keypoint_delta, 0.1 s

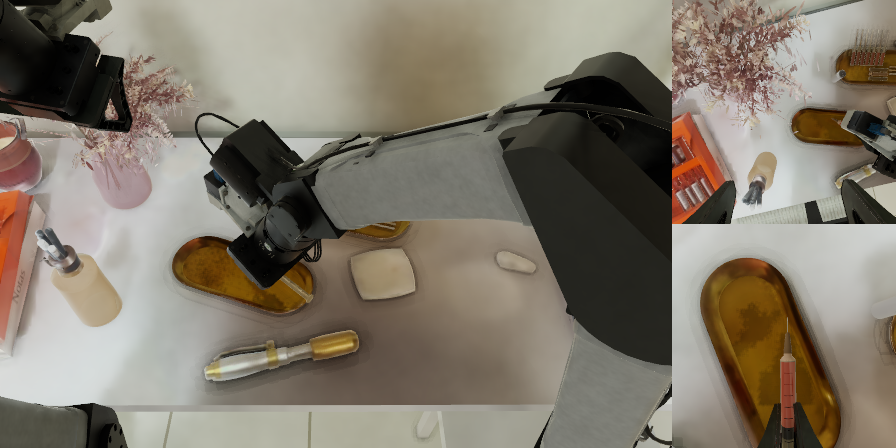R -97 514 349, -35 89 30, 65 0 76, 10. L -245 295 373, 8 91 41, 97 2 -23, 76. Camera 573, 0 78 62, 100 0 0

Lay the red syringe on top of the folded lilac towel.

R532486500501498507495498499 L514517513507499479533504503
